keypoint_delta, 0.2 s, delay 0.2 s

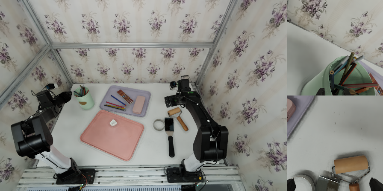R 196 692 545, -15 82 55, 96 -1 27, 84. L -509 690 605, 14 35 93, 85 -52 7, 18. Camera 878, 1 76 65, 100 -1 0

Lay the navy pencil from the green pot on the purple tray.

R500500500496500499504500501 L502510522491502501498497501
